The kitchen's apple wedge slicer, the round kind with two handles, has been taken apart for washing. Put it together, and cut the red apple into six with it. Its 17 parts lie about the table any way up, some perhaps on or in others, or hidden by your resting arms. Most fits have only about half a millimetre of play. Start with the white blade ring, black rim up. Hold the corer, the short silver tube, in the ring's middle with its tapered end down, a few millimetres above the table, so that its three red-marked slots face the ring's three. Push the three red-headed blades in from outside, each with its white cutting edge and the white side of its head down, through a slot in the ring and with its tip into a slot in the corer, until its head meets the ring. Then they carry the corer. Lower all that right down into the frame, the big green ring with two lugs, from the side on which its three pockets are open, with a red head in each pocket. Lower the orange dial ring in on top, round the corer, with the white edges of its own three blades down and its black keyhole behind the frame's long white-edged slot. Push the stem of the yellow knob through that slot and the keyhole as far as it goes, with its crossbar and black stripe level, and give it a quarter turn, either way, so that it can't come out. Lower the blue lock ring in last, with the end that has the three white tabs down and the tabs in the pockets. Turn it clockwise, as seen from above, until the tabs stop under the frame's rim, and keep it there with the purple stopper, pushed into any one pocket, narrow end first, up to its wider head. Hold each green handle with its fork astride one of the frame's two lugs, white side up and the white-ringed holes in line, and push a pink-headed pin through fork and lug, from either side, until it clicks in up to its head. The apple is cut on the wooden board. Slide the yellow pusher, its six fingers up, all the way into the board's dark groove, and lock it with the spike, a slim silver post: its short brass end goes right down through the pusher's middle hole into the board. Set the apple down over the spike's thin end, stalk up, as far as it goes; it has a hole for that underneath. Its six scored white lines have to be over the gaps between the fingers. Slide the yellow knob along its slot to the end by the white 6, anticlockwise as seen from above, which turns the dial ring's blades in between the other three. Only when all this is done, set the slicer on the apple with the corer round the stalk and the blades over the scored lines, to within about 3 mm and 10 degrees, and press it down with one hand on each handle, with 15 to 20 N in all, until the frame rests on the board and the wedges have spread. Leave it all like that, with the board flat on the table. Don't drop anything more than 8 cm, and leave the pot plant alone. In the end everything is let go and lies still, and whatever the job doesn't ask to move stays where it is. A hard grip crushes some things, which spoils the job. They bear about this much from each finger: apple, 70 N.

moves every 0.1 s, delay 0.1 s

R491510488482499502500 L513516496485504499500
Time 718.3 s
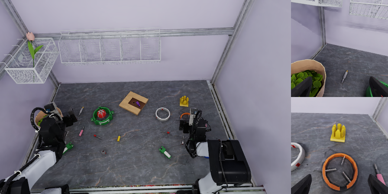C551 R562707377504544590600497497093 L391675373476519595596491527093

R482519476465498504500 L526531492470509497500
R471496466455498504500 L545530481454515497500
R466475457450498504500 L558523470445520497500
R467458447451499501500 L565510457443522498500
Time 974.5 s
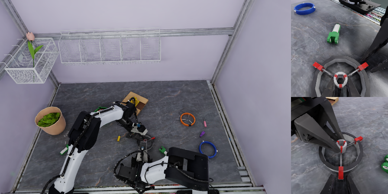C551 R495718333508551585599501490022 L498717347569551450441501419020

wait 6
R500501500500500499478
R500500500500500499478
R500500500500500500493
R500500500500500500494
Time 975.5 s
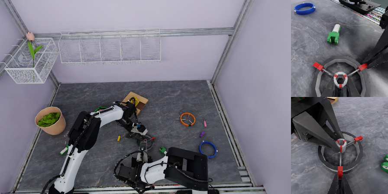C551 R495718333509551585599501490007 L498717347569551450441501419020

R500500500500500500494
R500500500500500500494
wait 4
R503500498501504499494
R505500497502507498494
R503500497502507498494
R501500497502505498494
R500500498500499499494
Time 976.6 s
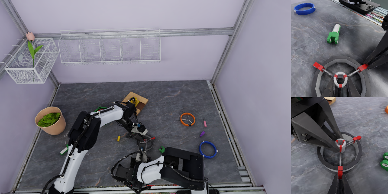C551 R495718333513550586599501485007 L498717347569551449441501419020

R499500499499494499494
R501500498498495499494
R503500498498496499494
R502500498497500499494
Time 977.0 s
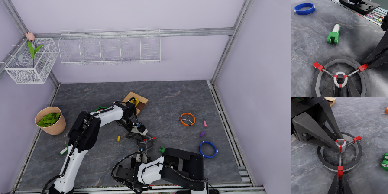C551 R495718333512549586599500486007 L498717347569551449441500419020

R501500498497504500494
R500500497496503500494
R500500498496501499494
R501501498497498500494
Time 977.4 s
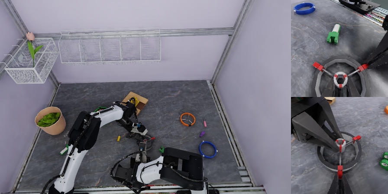C551 R495718333513550586599500485007 L498717346569551449441500419020

R502501498497495500494
R504501498496497500494
R504501497496499500494
R502500498496503499494
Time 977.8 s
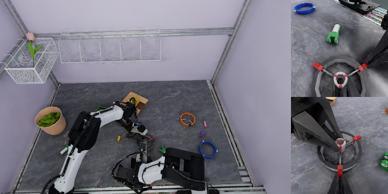C551 R495718333511550586599500487007 L498717346569551449441500419020

R500500499496505500494
R498500499496502500494
R496500501496498501494
R499500500496496501494
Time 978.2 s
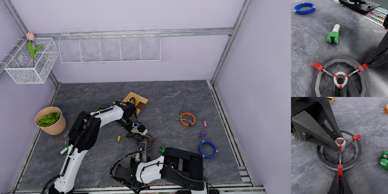C551 R495718333513552584599499485007 L498717346569551449441500419020

R502500500496494502494
R504500498496499502494
R507501498495504501494
R503501499496506500494
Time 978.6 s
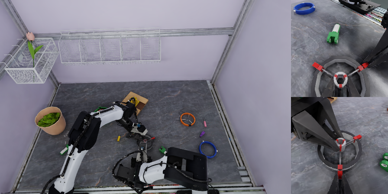C551 R495718333510553584599500488007 L498717346569551449441500419020

R499500499497506499494
R498500501500503499494
R497499502503500501494
R499500501504498501494
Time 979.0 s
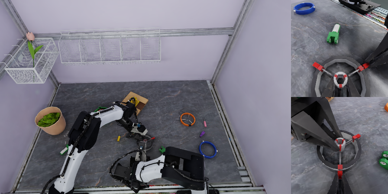C551 R495718333514554583599499484007 L498717346569551449441500419020

R501502500504497500494
R501501500503498500494
hold
hold
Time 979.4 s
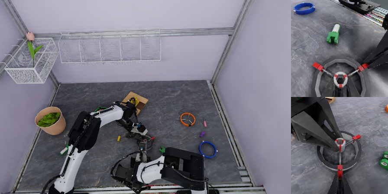C551 R495718333513551585599500485007 L498717346569551449441500419020

hold
R501500500500499499516
R501500500500499499516
R501500500500499499513
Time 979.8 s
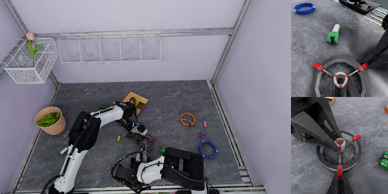C551 R496718333513551585599499486015 L498717346569551449441500419020

R498499500
R497498500
R497498501
R498498501
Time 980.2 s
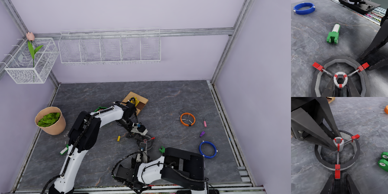C551 R496719333513551585599498486021 L498717346569551449441500419020

R498498501
R498498500
R499498500
R499498500
R499498500
hold
R499498500
R499498501
hold
R499498500
R499498500
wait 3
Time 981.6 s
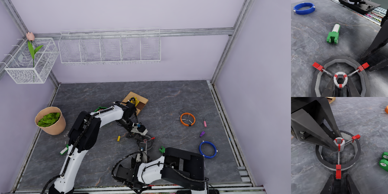C551 R496719333512551585599499486021 L498717346569551449441500419020

hold
R503496491500501499500
R506492482500502498500
R501490479500501499500
